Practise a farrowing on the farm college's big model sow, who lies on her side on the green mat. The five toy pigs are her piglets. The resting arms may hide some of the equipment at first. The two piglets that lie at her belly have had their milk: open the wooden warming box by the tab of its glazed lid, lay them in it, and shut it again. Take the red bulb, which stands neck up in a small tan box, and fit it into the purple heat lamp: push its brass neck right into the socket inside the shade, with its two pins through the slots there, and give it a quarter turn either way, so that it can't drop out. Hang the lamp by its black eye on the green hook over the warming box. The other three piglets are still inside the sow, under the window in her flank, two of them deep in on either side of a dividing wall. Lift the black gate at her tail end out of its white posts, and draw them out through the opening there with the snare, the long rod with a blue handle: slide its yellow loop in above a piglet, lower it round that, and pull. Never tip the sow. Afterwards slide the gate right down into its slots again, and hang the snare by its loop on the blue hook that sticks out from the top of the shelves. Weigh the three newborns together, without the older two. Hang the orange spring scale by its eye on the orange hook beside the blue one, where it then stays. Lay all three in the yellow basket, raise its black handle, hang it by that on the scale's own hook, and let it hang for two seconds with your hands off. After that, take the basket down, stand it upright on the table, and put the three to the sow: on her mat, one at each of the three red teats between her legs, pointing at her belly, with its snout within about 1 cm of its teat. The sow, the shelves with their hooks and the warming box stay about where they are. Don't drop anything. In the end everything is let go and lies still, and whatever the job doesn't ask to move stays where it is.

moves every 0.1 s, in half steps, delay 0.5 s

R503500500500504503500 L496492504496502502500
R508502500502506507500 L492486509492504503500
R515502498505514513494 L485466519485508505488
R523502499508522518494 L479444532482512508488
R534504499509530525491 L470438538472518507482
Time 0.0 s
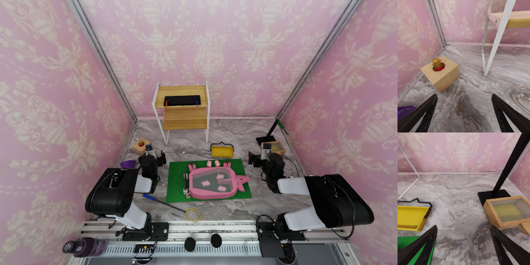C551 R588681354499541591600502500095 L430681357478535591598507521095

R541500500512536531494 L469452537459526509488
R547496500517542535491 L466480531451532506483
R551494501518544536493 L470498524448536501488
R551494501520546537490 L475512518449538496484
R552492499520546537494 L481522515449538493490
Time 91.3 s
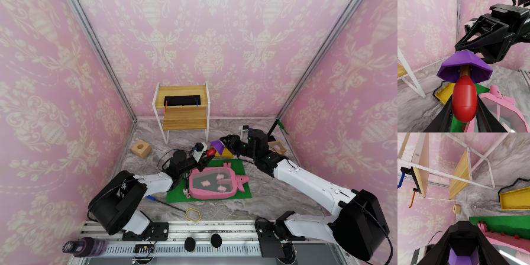C551 R529643350435540565550587497040 L516655339586512549550493414036

L506486503
L506488503
L506488503
L507490504
L507490504
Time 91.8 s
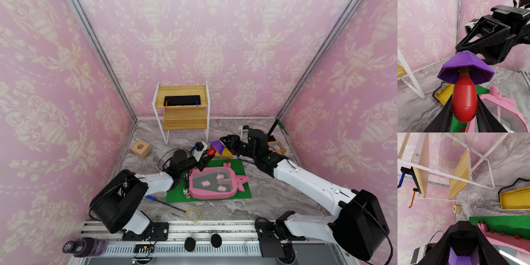C551 R529643350435540565550587497040 L517654339586511550550493414036

L510490504
L512488505
L514486505
R497502497 L514486505
R493502496 L511486502
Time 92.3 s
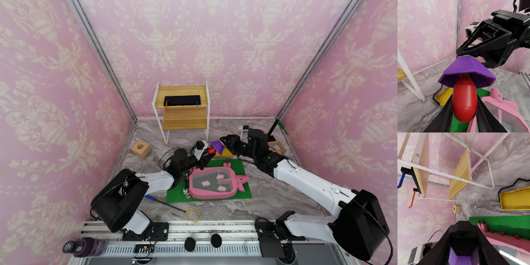C551 R529643350436540565550587497040 L518653340586510550550493414036

R491502495 L510486501
R490502493 L508488500
R488502492499494501490 L507488498
R488504492499494501490 L507488498
R488504492499494501490 L507488498
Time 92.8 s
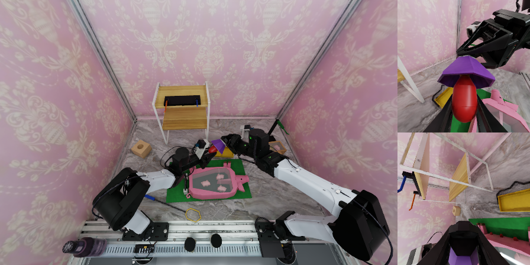C551 R531643351438540567550586496040 L519653341586510550550493414036

R488502492499494501490 L507488498
R488502492499494501490 L507488498
R488502492499494501490 L506488500
R488504492499494501490 L507488498
R488502492499494501490 L506488500
R488502492497494503490 L504488498
R488504492497494503490 L504488498
R488502492499494501490 L501492496
R487502491499494501490 L495494493
R488502492497494503490 L495494493
R488502492497494503490 L490498490
R488502492497494503490 L485500489
R488502492497494503490 L484502488
R488502492499494501490 L484502485
R490502493 L481504482
R491502495 L482504484
R494502497 L485504486
L487500488
L488496489
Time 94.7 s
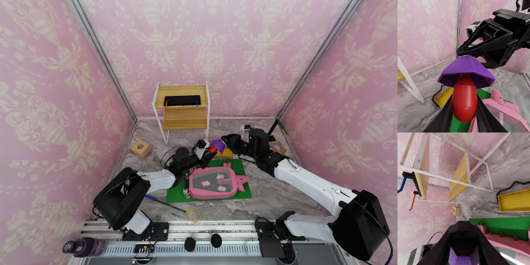C551 R531643351437540567550587496040 L519653341586510550551493414036

L488496489
L488496489
L488496489
R503502503 L490494490
R506502505 L494490495
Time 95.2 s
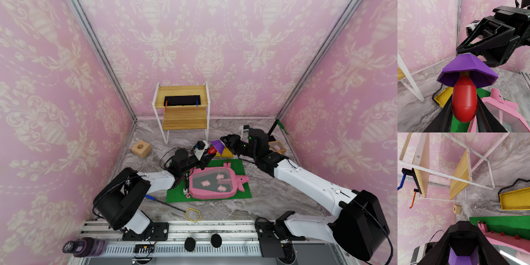C551 R530643350435539565550587497040 L518654341586510550550493414036

R507502507 L498492496
R507502507 L499496499
R507502507
R507502507
R507502507
R507502507
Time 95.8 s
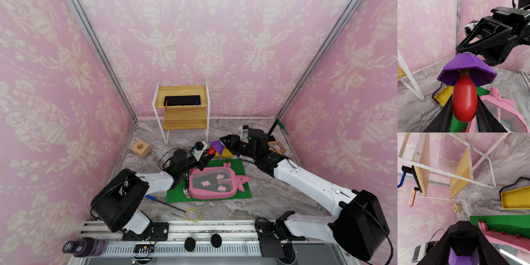C551 R529643349434539564549587497040 L517654339587510549550493414036

R507502507 L497498497
R506502505 L497496494499500501490
R504502504 L497496494
R504504504 L498498496
R504504504 L500508497
R504504504 L501514499494500503490
R504504504 L501514499494500503490
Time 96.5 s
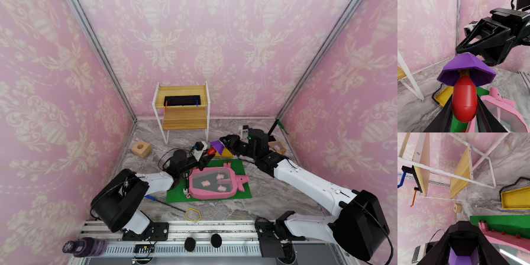C551 R529643349434539564549587497040 L517653339587509549550493413036

R504504504 L500512500
R503504503 L500512500
R503504503 L501512499
R503504503 L501512499
R503504503 L501512499
R503504503 L501512499
R503504503 L501512499
R501504501 L500510500
R501504501 L500508500
L500506500
L500504500
hold
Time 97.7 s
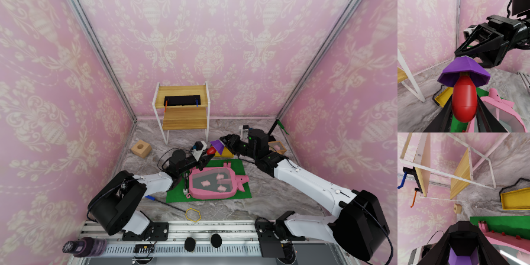C551 R529642350435539565549587497040 L517652339587508549549494413036

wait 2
L501500501
L503500503
L504498504
L506496505
L507494507503500500490
L509490508
L510488510
L512486511
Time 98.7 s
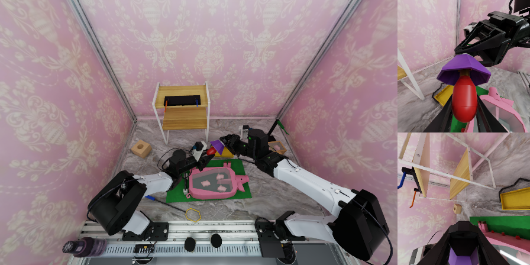C551 R529643350435539565549587497040 L517653339587510549550492413036

L513484512
L513484515
L515484516
L518486516
L515490514
L513494512
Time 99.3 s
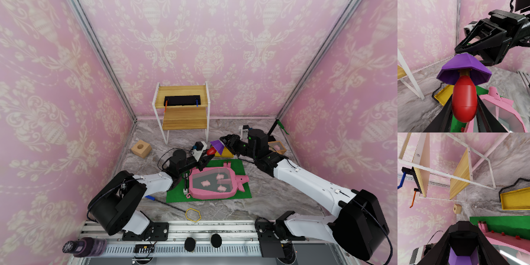C551 R529643350435539565549587497040 L517653339587510549550492414036

L513494509
L512494511
L512494511
L512492511
L512492511
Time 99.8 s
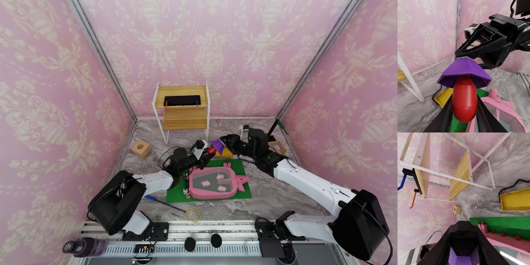C551 R529643350436539566550587497040 L518651340587510549549492413036

L512492511
L512492511
L512492511
L509494508
R497502494 L506494505
R493502493 L503494503
R493502493 L503494503
R493502493 L503492503
R493502493 L503492503
R493502493 L503494503
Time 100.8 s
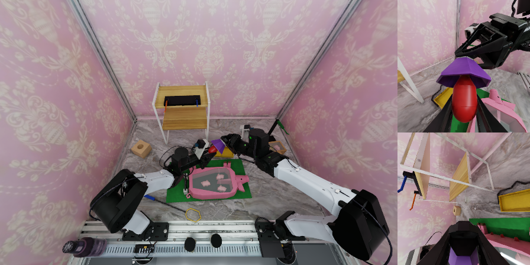C551 R531643351437539567550587496040 L519652341587510548549492413036

R493502493 L503492503
R493502493 L503492503
R493502493 L503492503
R493502493 L503492503
R493502493 L500494503
R494502495 L499496501
R494502495 L497498500
R494502495 L496500499
R494502495 L494502497
R494502495 L491504497
R494502495 L491504497
R494502495 L491504497
R494502495 L493504496
R494502495 L493504496
R497502494 L494504497
R507500504 L494504497
R513500509 L494506497
R513500509500506500490 L496506496
R513500509500506500490 L496506496
R513500509 L496506496
R513500509500506500490 L494506497
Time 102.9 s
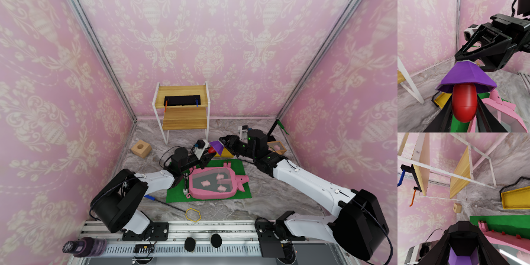C551 R528643349434539564549587498040 L519651340587509549549493413036

R513500509 L494506497
R513498509500506500490 L496506499
R513500509500506500490 L497506497
R513498509500506500490 L497506497
R512498508500506500490 L497506497
R512498508500506500490 L496506499
R512498508500506500490 L500502500
R513500509500506500490 L506500503
R513498509500506500490 L510498504
R512498508500506500490 L513496509
R510496510500506500490 L516492512500502500490
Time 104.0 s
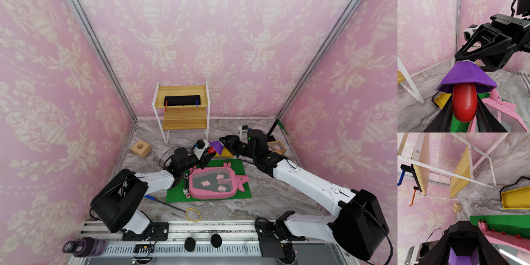C551 R528643349434539564549587498040 L519651340587509549549493413036

R509496508 L517488513
R506496505 L517486513
R503496503 L519484512
R499496501 L520482513
R497496500 L522480512
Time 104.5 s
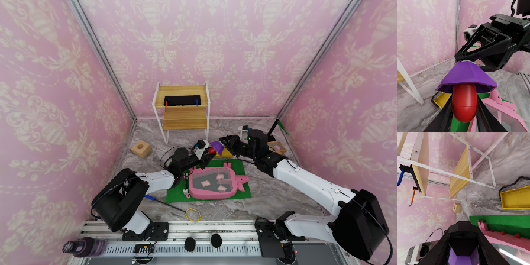C551 R529643349434540564549587497040 L519652341587509549549493413036

R497496500 L514484508
R500496503 L507490507
R500496503 L506492505
R501496501 L506492505
R501496501 L506492505
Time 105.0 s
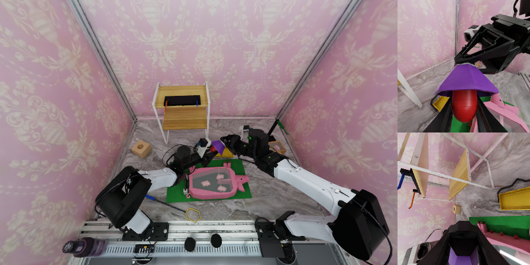C551 R530643350435540565549587496040 L522651342587509548548494413036

R500496503 L506492505
L504492504
R499496501 L503492503
R497496500 L503492503
R496496499 L501492501
R496496499 L501492501
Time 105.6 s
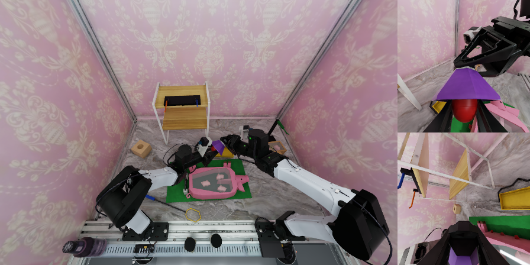C551 R530643350435540565549587496040 L523650343587509548548494413036

R496496499 L501492501
R496496499 L501492501
R496496499 L501492501
R496496499 L501494501
R496496499 L501494501
